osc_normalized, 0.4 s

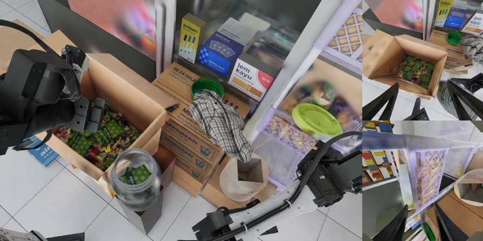R 142 -494 658, 66 -48 -57, -41 41 -82, 50. L 256 111 830, 63 -29 -72, -43 -90 -1, 91. Camera -81 -10 1297, 49 -15 -86, -16 -98 8

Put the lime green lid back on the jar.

[0.012, -0.018, 0.019, -0.004, -0.017, 0.014, -0.09, 0.000, 0.000, 0.000, 0.000, 0.000, 0.000, -1.00]
